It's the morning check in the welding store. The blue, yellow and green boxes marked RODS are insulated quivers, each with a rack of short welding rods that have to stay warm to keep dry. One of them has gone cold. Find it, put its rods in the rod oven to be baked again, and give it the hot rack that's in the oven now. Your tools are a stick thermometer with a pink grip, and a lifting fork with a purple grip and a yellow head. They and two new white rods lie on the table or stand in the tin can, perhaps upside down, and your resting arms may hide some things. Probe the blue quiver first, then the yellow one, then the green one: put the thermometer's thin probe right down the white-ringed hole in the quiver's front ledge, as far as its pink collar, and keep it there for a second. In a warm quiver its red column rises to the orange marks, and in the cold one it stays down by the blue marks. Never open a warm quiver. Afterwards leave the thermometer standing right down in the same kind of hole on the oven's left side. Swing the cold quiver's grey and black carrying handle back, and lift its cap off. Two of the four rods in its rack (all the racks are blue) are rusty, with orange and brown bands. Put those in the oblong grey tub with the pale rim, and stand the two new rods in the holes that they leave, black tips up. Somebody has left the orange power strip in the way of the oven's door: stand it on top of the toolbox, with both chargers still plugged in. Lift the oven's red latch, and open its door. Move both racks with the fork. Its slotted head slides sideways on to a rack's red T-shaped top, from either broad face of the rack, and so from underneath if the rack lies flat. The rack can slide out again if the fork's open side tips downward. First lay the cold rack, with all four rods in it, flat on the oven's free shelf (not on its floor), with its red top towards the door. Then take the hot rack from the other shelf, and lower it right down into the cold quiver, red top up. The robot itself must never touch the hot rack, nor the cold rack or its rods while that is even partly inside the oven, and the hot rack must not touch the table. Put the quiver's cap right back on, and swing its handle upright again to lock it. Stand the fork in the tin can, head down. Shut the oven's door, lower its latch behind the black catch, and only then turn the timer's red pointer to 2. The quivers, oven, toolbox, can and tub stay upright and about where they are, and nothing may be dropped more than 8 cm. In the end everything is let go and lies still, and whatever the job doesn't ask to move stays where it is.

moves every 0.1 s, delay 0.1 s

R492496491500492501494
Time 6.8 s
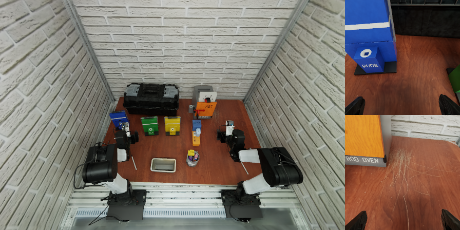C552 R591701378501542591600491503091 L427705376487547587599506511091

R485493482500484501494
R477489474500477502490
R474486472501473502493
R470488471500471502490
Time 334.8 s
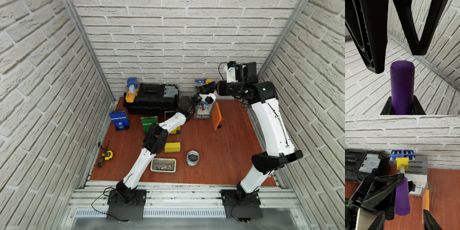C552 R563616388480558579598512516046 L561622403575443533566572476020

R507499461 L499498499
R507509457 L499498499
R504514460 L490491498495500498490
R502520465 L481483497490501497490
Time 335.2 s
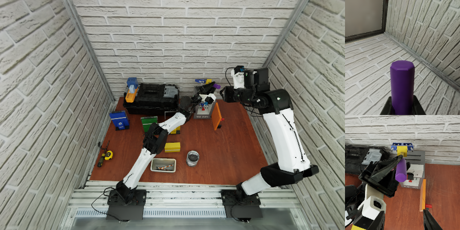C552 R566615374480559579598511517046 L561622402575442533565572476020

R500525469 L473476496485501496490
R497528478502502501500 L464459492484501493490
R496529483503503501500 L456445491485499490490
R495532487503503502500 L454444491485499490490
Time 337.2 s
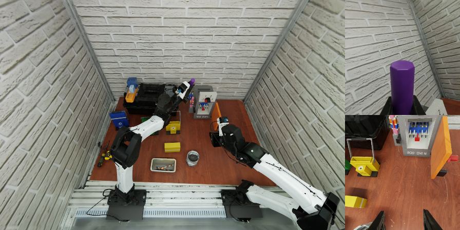C552 R558669350481560577598510517046 L526619398570466563572532438020

R492526504503502502500 L472506493486499495490
R491523506503503503500 L473509493487499495490
R488525506504503503500 L474515491487500495490
R487537504503503502500 L470523490484500495490
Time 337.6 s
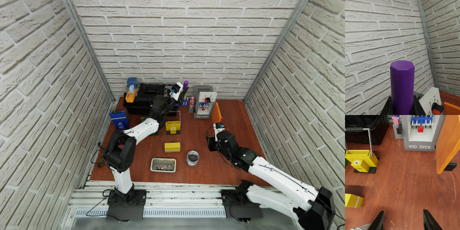C552 R557678349481560578598510517046 L519624398568473568573523436020

R491529504502502502500 L475514492488500496490
R495511506503503503500 L476514491488500496490
R496495508504503504500 L478515489489501495490
R497494507503503503500 L477519487489501496490
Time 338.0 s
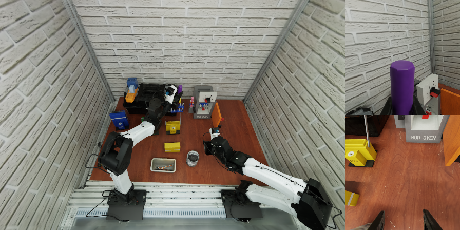C552 R554687349481560578598510517046 L512632398566481572575513435020

R499498504502502501500 L480514490491501496490
R499499503 L486510491494501496490
R499500502 L490506490496502496490
L492505489497502496490
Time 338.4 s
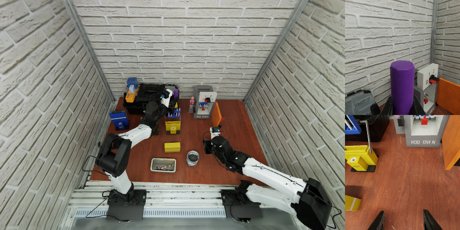C552 R554686350481558579598511516046 L507641397566488574575505434020

L492502490499501497490
L492498491501501496490
L492496491501500496490
L492497492501500496490
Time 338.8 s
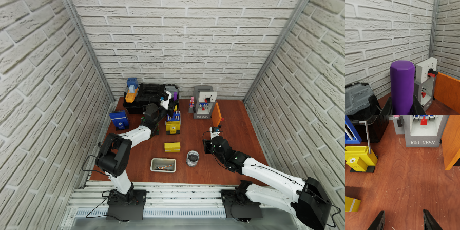C552 R554686350481558580598511515046 L506645396566490574575502434020

L492499492501500497490
L492498493501500497490
L493497493501500497490
L495495494501501497490
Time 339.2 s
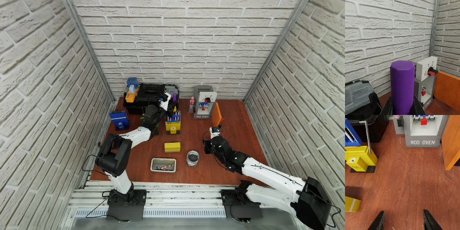C552 R554686350481558580598511515046 L505647396566490575575502434020

L496494494501501497490
L495494494501501497490
L495495494
L495495494
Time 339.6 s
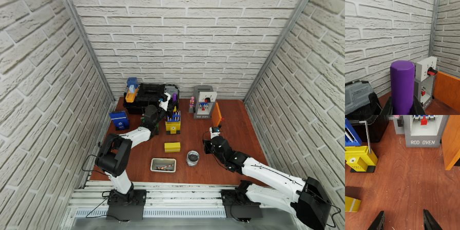C552 R554686350481558580598511515046 L505646396566490574575502433020

L496495495
L497493495
L498491496
L499491497
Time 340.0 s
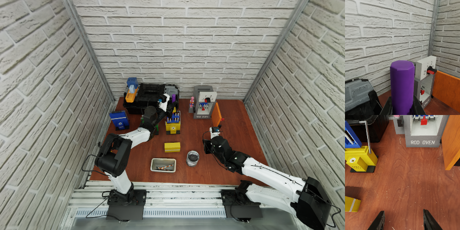C552 R554686350481558580598511515046 L505647395566489574574500433020

L499495498
L500500500
L500502501
L500503501
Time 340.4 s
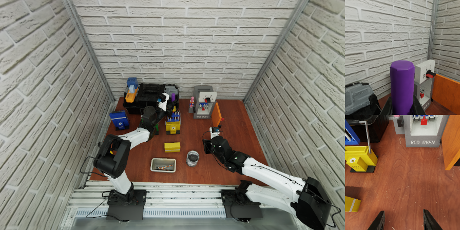C552 R554686350481558580598511515046 L504644394566487574574500433020

L500503501
L500503501
L500503501
L500503501
L500503501
L500503501
L501503501
L501507500
L502511500
L502515500500500501490
L503515500
L503512501
L503510502
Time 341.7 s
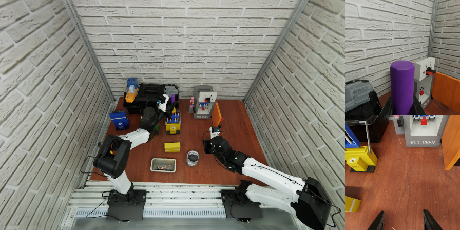C552 R554686350481558580598511515046 L504647394566488574574500433020

L503508502
L503507502
L503508502
L504508502
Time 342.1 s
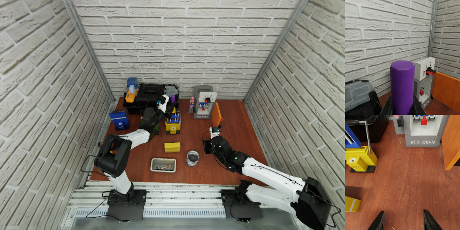C552 R554686350481558580598511515046 L504647394566487574574500433020

L503508502
L502505501
hold
L500502500
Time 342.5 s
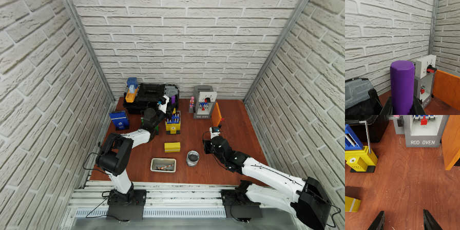C552 R554686350481558580598511515046 L504649394566488574574501433020

L501505500
L501507500
L501509500
L501508499
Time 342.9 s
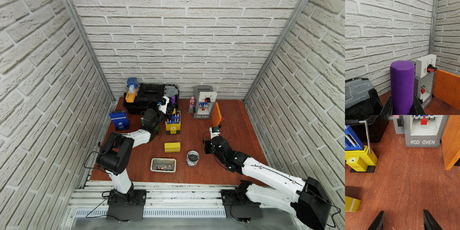C552 R554686350481558579598511515046 L504651394566487574574501433020

L501506499
L501503500
hold
hold
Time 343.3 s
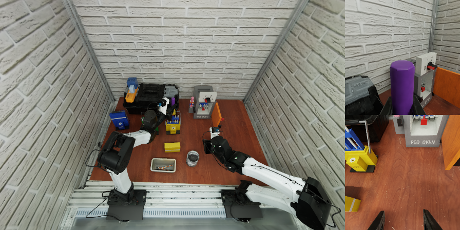C552 R554686350481558579598511515046 L504653394566488574574501433020

hold
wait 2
L501510500
L501519501
L501527501498500501490
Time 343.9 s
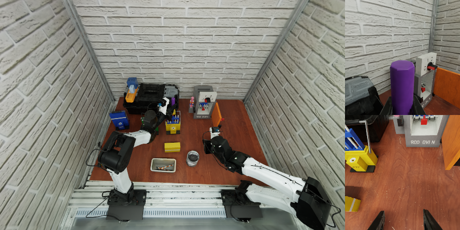C552 R554686350481558579598511515046 L504654394566487574574501433020

L501530501
L500523500
L500517500
L500514499
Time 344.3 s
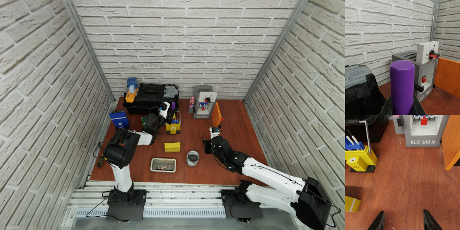C552 R554686350481558579598511515046 L505664395566491574574500433020

L500513499
L499507499
L500502499
L500500499
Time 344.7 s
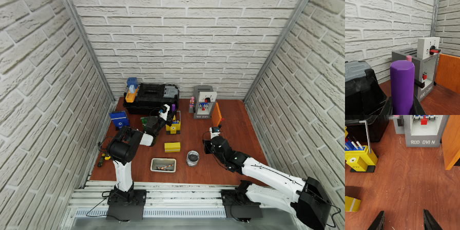C552 R554686350481558579598511515046 L505668395566489574575501433020

L500502499
L500502499
L500502499
L500502498
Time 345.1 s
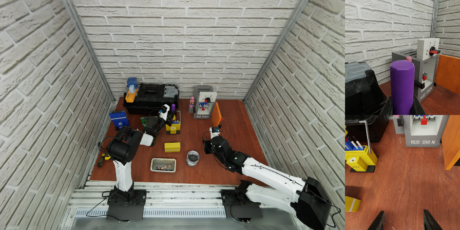C552 R554686350481558579598511515046 L504668395566489574575501433020

L500501497
L500501497
hold
hold
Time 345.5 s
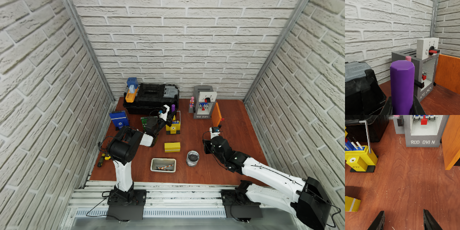C552 R554686350481558579598511515046 L504668394566488574574501433020

hold
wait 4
L501500494499500500490
L501500488
L501498483
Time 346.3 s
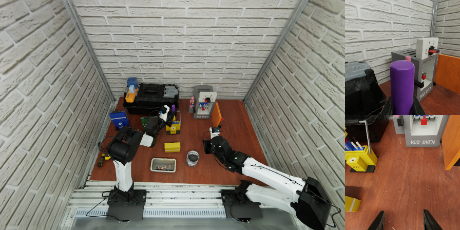C552 R554686350481558579598511515046 L504668394566488574575501433020

L501497481
L501483482
L500469483
L499471490
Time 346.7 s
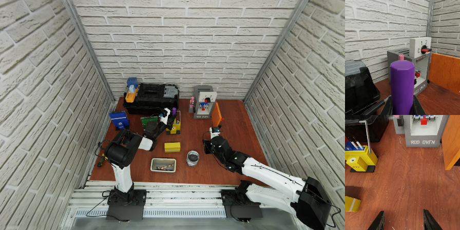C552 R554686350481558579598511515046 L506666387567489573574501432020

L497482496
L497503502496499501490
L498512505494499502490
L498510505495499501490
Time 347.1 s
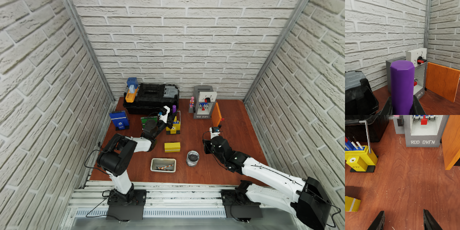C552 R554686350481558579598511515046 L506658384567485572573502432020

L498508504496499501490
L498505504497499501490
L499503503
L499501502
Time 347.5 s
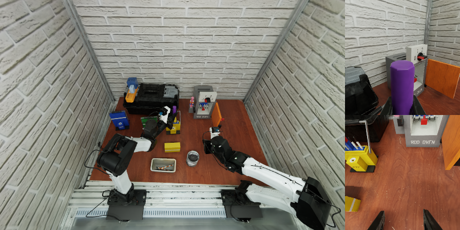C552 R554686350481558579598511515046 L506660385568489573573501432020

L499498501
L499497501
L499497501
L499497501
L499497501
L500497501
L500497501
L500497501
L500497501
R493487497500495500500 L507499490501502501490
R486474493501491500500 L514502478502504502490
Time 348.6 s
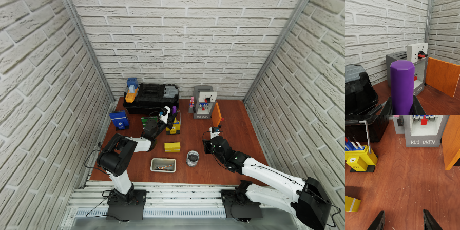C552 R554686350481558579598511515046 L506661385567490573574500432020

R479461491502486500500 L520504468502506504490
R483465493503489501500 L516504470502506503490
R484467492502488500500 L515501469503505504490
R484471489501487498500 L515502469503505504490
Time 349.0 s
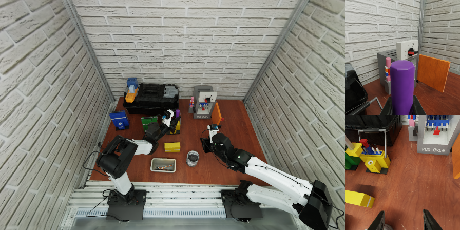C552 R548677349472556578596512526046 L511663378571492570570501429020

R479463487501484498500 L518504463503506505490
R484469491502488499500 L515504470503505505490
R484468490502488499500 L514505470503505505490
R485470489501487498500 L514507470502505506490
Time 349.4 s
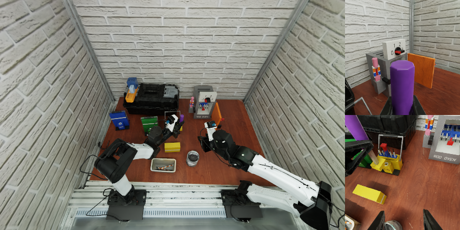C552 R543668346463556574592511538046 L516663370575492565566504425020

R482465488502486499500 L515509468501505506490
R484470491502488499500 L514508470501505505490
R485482494501489498500 L511509474501504505490
R486491498500491498500 L508510478501503505490
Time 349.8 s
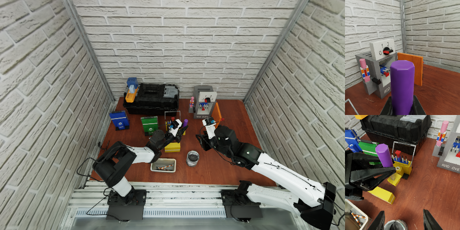C552 R538658344454554571587510548046 L521663362579493561561507421020

R487492500500492498500 L508509479501503505490
R488490501501494499500 L507508480501503505490
R490488501502495500500 L505508483501502505490
R491489501502496501500 L504508484500502504490
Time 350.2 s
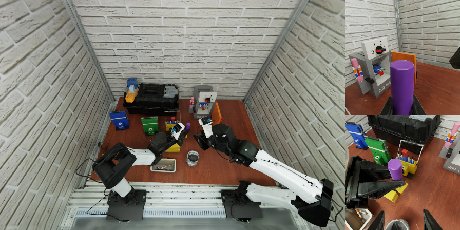C552 R534657344451556567584509554046 L524664358581495559559509420020

R492490501502496501500 L503508485500502504490
R491489501502496501500 L503508485500502504490
R491488501502496501500 L503508485500502504490
R492489501502496501500 L502507487500502504490
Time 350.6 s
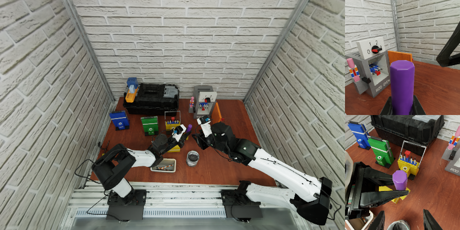C552 R532656344450556566582509556046 L526665355582496558558510419020

R495490501502497501500 L501508489500502504490
R496492500 L499507491500501503490
R497492501 L499507492500501503490
R498492501 L499507492500501503490
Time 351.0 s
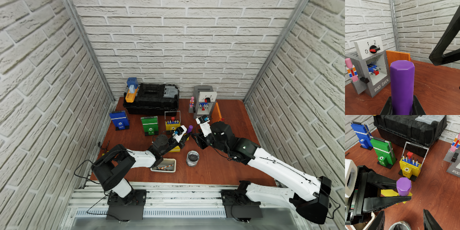C552 R531656344448556565581508557046 L526665354582496557557510419020

R498492501 L500506492501501503490
R498493501 L500505493
R499496501 L500503496
R499498501
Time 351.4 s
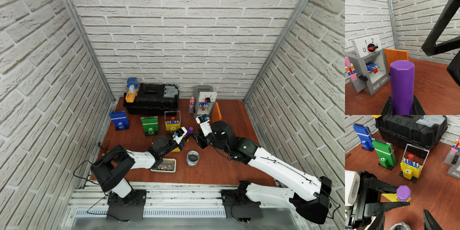C552 R531654344447555565581508558046 L526667352583498556556512418020

hold
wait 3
R498501503
R496503506
R494505508
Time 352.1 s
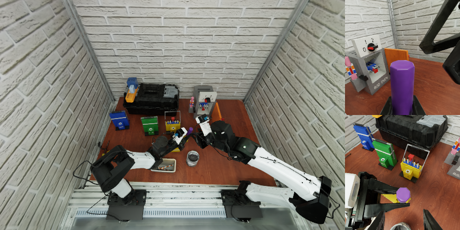C552 R530654344447555565581508559046 L526667352583498556556513418020

R492505509501499501500
R494502506
R497500504
R500500503
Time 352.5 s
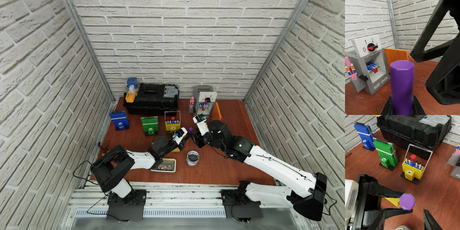C552 R528656346446555564580508560046 L526667352583498556556512418020

R501501503
R501501503
R502502503
R502502502
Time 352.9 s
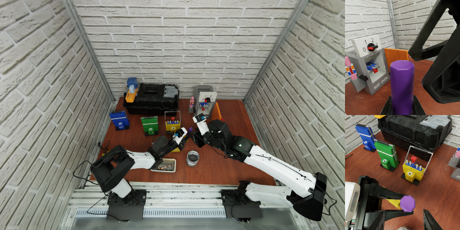C552 R528655346446554564579508560046 L526667352583498556556512418020

R501503501
R498507503
R496509506
R494511507
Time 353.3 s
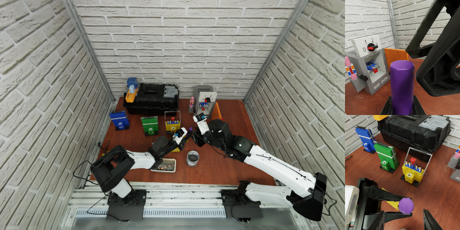C552 R527655347445553565580509560046 L526667352583498556556512418020

R496510505
R496508504
R496507504
R496508506
